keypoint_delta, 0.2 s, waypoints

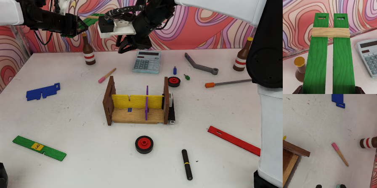R -70 275 510, -66 72 21, -29 -51 81, 19. L -241 278 681, 43 48 77, 89 -7 -45, 56. Camera 495, -2 68 74, 100 3 0

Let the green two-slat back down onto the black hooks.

R500500500500500500500500500 L506480484496508484574509457
